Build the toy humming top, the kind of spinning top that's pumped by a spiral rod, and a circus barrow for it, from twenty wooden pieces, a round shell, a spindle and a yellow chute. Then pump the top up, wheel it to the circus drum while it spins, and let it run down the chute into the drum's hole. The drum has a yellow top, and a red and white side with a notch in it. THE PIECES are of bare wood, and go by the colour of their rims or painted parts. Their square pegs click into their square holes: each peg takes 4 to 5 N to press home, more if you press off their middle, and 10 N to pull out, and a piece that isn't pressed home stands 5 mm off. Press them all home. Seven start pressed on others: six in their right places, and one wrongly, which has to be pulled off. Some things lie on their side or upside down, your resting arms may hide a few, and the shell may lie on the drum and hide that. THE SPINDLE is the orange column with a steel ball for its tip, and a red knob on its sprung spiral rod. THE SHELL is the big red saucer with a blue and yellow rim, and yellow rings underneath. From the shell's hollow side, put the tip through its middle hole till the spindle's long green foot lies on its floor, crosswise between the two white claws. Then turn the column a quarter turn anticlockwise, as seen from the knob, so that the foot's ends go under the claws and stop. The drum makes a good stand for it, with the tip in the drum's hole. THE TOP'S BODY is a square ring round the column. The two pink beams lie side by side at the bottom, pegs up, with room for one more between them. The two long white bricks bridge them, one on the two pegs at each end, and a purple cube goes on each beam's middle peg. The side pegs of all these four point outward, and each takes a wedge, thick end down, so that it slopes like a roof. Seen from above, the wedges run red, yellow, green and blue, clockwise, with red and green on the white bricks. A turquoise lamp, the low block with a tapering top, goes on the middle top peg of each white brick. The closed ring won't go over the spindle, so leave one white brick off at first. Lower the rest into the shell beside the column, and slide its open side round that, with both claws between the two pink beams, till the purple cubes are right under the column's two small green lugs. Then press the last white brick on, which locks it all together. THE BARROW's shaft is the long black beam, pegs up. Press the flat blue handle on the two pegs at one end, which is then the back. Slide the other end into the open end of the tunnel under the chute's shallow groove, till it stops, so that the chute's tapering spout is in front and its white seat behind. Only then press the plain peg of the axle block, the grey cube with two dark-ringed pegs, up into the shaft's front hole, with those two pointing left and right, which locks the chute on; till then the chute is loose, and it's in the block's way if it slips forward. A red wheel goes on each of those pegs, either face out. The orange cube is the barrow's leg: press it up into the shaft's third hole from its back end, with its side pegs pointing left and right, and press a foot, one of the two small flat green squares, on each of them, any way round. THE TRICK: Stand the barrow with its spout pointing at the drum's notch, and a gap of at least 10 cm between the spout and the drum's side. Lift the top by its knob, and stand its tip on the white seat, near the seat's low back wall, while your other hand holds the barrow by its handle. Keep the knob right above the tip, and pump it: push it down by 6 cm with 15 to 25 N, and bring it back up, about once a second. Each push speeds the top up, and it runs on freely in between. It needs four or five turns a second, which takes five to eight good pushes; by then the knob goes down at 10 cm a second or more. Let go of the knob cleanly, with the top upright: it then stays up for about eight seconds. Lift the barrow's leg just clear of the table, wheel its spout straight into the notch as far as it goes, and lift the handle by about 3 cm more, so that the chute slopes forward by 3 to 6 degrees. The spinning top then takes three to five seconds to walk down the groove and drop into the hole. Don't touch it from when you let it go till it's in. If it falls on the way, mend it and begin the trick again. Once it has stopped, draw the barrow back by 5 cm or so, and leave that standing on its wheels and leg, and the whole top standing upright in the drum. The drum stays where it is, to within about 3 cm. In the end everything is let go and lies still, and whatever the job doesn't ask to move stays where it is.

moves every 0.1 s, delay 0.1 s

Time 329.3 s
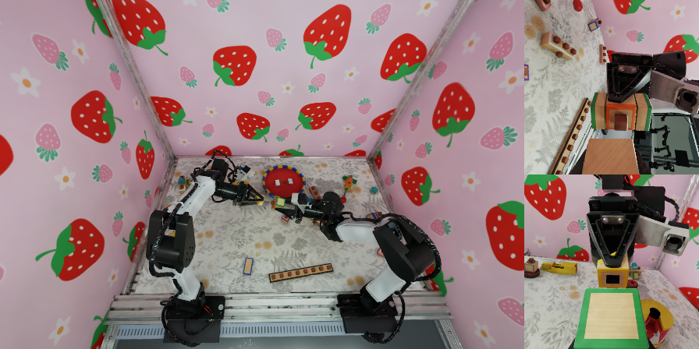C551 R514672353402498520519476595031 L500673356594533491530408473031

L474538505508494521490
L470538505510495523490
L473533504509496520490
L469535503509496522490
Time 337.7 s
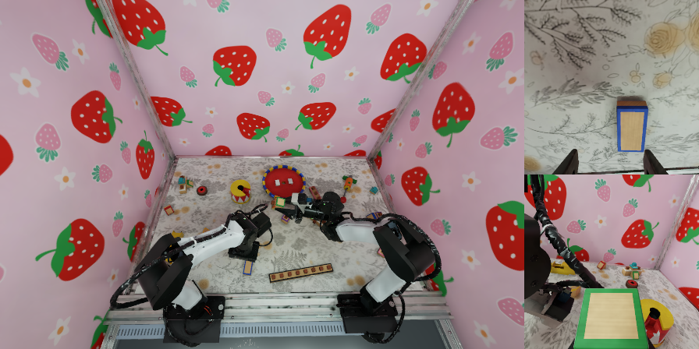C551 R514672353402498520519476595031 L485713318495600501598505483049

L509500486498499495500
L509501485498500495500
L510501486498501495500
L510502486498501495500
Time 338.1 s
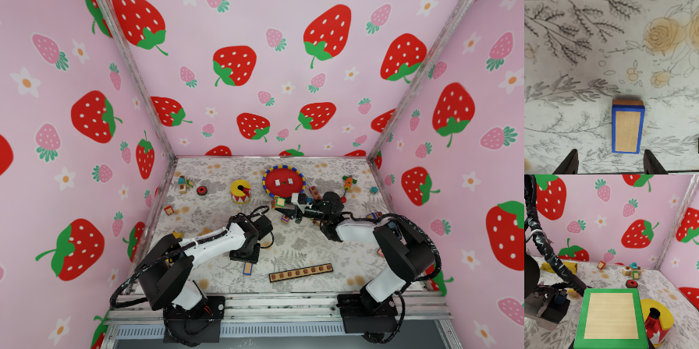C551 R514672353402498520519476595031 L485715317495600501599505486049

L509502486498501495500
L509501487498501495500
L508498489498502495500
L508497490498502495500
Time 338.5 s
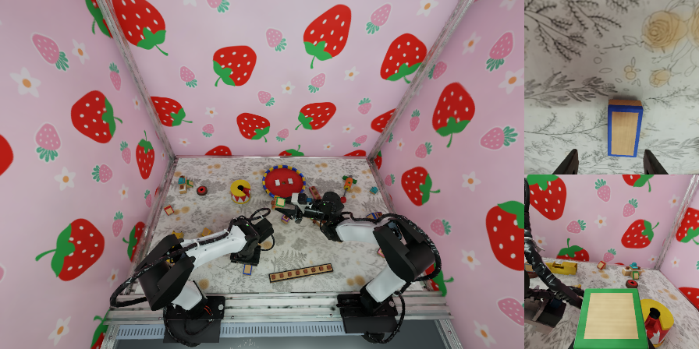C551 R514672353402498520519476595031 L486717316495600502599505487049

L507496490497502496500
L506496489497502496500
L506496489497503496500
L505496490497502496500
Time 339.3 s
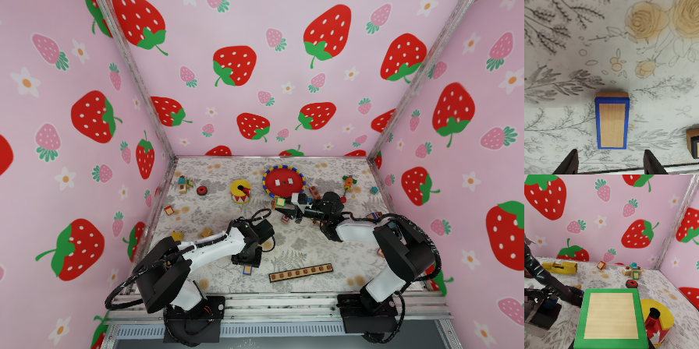C551 R514672353402498520519476595031 L488716314500600500599500486049

L499500499
hold
hold
hold
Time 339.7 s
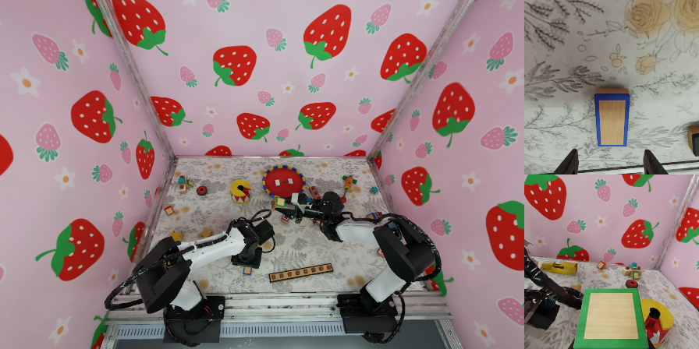C551 R514672353402498520519476595031 L488716313500600499599500485049

L500509501
L501516501
L502516502500499500500
L504517504
L506516505
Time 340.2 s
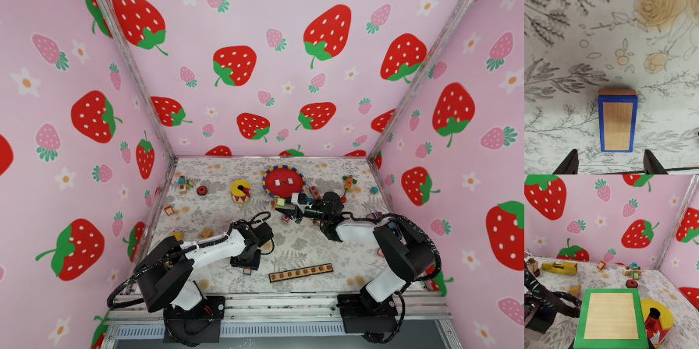C551 R514672353402498520519476595031 L487719312499600498599501485049

L505516504
L504515504
L505513504
L504512504
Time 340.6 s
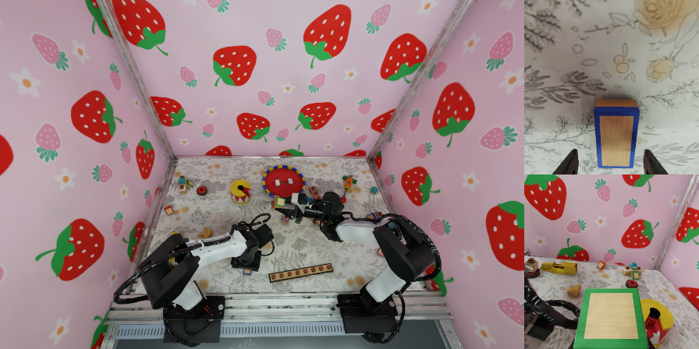C551 R514672353402498520519476595031 L487723312499600499599501485049

L504512504
L504513503
L503511503
L503508503
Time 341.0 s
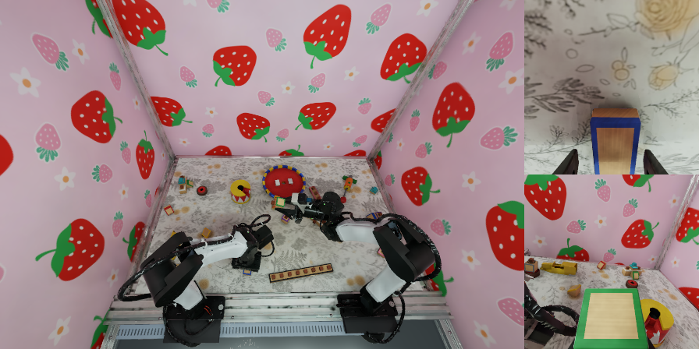C551 R514672353402498520519476595031 L487725312499600499599501485049

L503505503
L503504503
L503504502
L502504502
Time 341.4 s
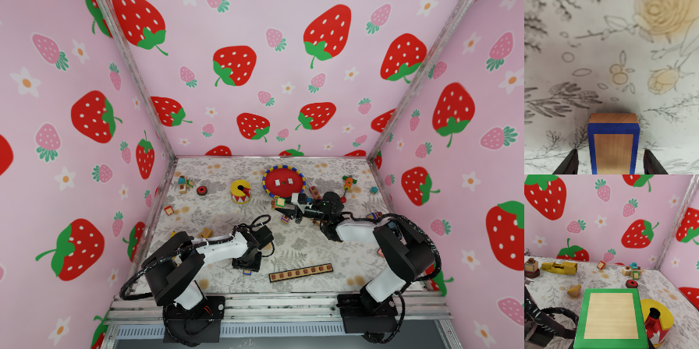C551 R514672353402498520519476595031 L487726313499600499599501485049

L501502502
hold
hold
hold
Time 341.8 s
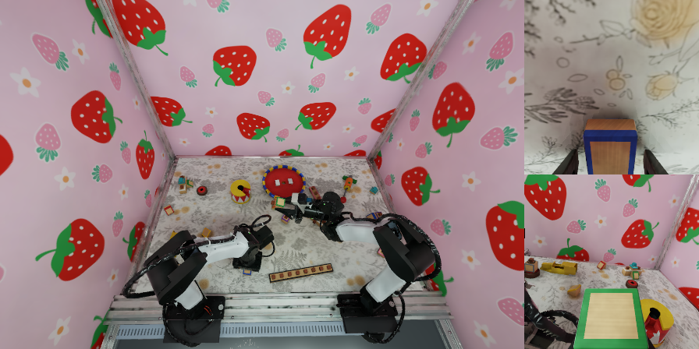C551 R514672353402498520519476595031 L488727313500600499599500485049

L500500500500500500460
L500500500500500500460
L500500500500500500469
L500500500500500500470
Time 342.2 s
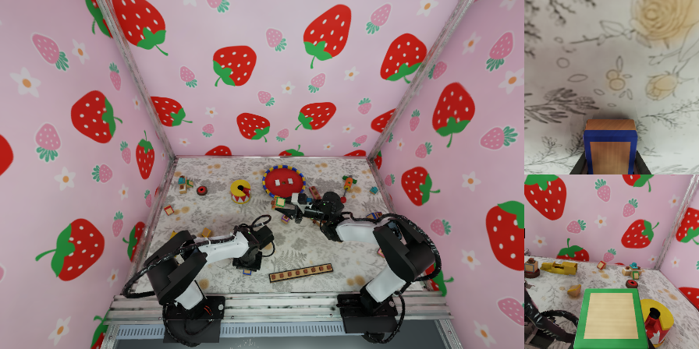C551 R514672353402498520519476595031 L488727313500600499599500485031

L500500500500500500470
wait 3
L500493500
L500486500
L503477500500504500490
L507469501500507500490
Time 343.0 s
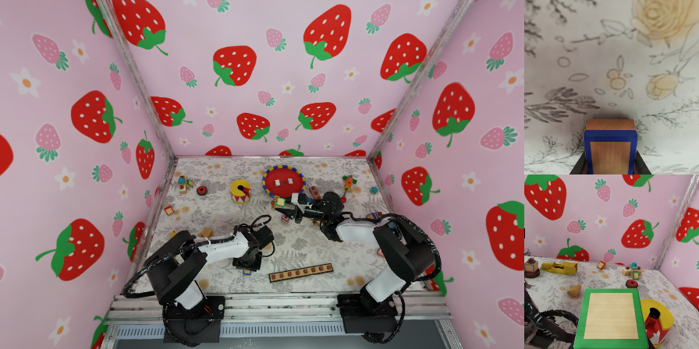C551 R514672353402498520519476595031 L487726313498600498599501485031

L514467501501514499490
L517469498501521499490
L516475495500526500490
L516479495500527500490
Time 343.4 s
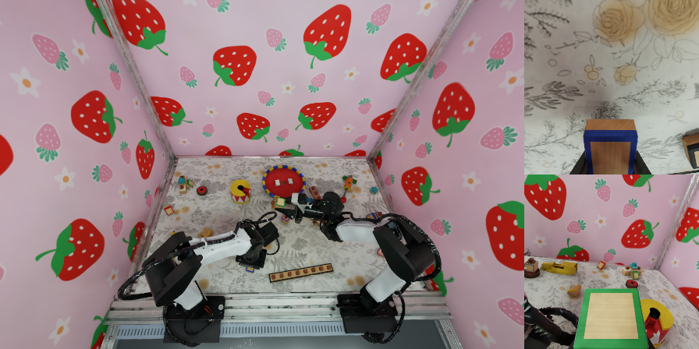C551 R514672353402498520519476595031 L493718313500600500596500471031

L516483495500528501490
L517486495500529501490
L517488494500529501490
L517488495500529501490
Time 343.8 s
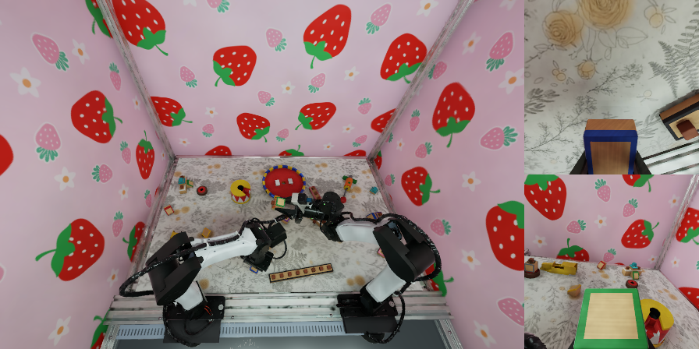C551 R514672353402498520519476595031 L498715311500600499585500448031

L518489494500529500490
L519490494500529500490
L519491494500529500490
L520491493500529500490
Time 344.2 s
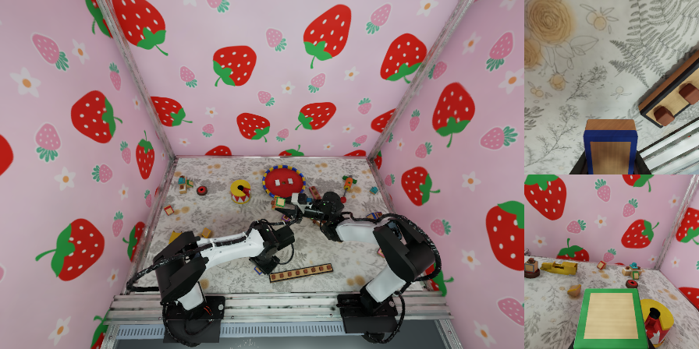C551 R514672353402498520519476595031 L503713309499600499569500428031

L521492493501529500490
L520493492501530500490
L520495492501529500490
L520496492501529500490
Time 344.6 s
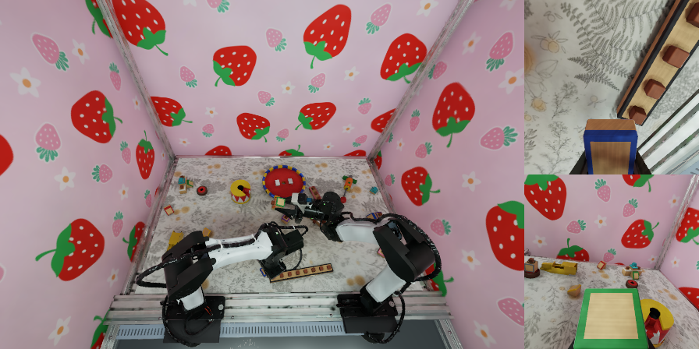C551 R514672353402498520519476595031 L509713306499600499548500412031

L515496496501521499490
L513498496501519499490
L512499497501517499490
L514501497501517499490
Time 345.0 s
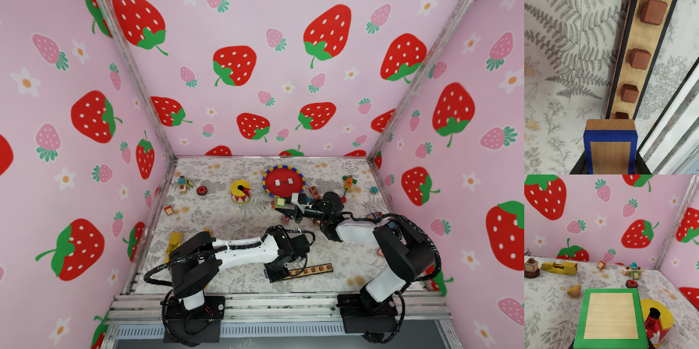C551 R514672353402498520519476595031 L512714304498600499531499405031

L513499499501513498490
L513499501501510497490
L512499502502508496490
L512502501501507497490
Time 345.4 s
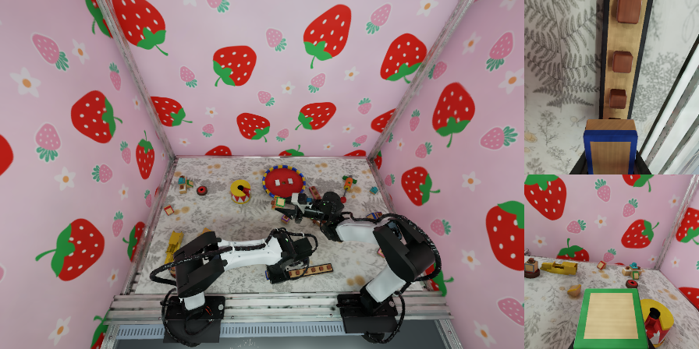C551 R514672353402498520519476595031 L513715303497600498522499402031

L511504500501507497490
L509504500501506498490
L508501500501505498490
L506500500501504498490
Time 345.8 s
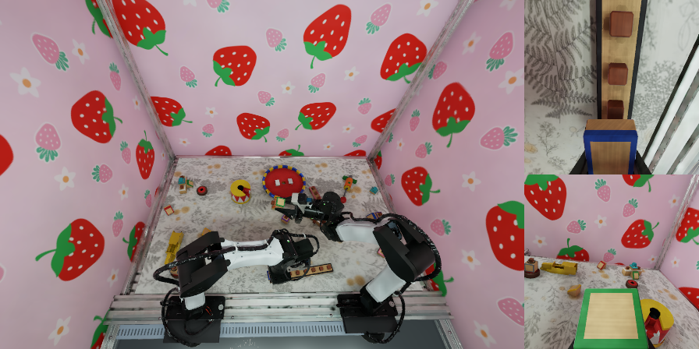C551 R514672353402498520519476595031 L515717303498600499519499402031

L505499500501504498490
L504499500501504499490
L503499499501503499490
L503499500
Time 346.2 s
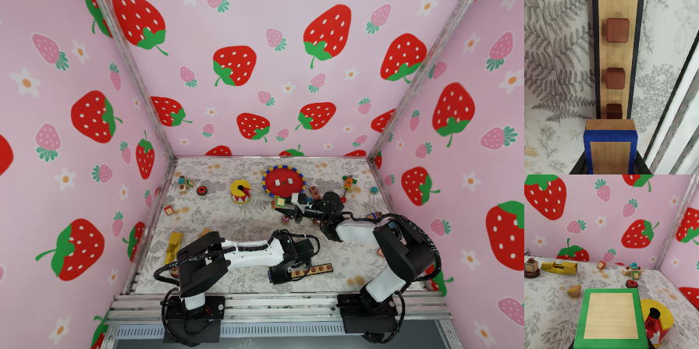C551 R514672353402498520519476595031 L515717303499600499517499401031

L502499501
L501499501
hold
hold
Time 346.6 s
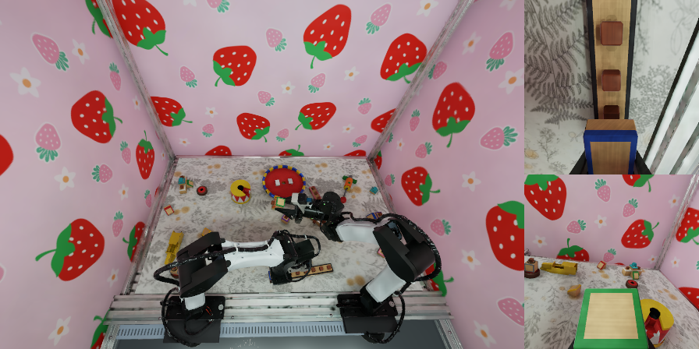C551 R514672353402498520519476595031 L516717303499600499516499401031

L501500501500500499490
L502501501500500497490
L502502501500500496490
L501503500500500496490
L500502499500500496490
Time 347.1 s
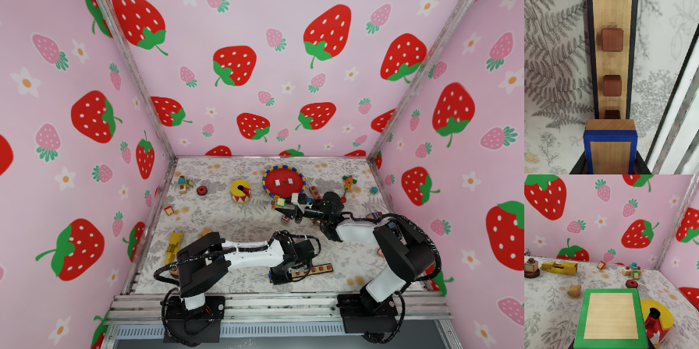C551 R514672353402498520519476595031 L516718303501600500515500401031

L502500500500499495490
L502500500500499496490
L502501500500499496490
L502501499500499496490
